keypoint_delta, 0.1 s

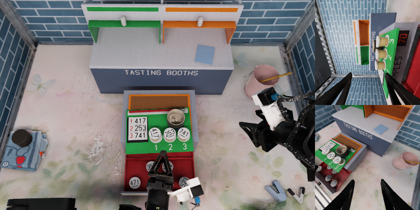R 249 605 262, -43 64 63, 82 0 57, 57. L 11 676 174, 13 0 99, 0 100 0, 73. Camera 867, -1 89 45, 100 1 0

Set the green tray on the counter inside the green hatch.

R500500500496500498504500503 L500500500500504500500495500
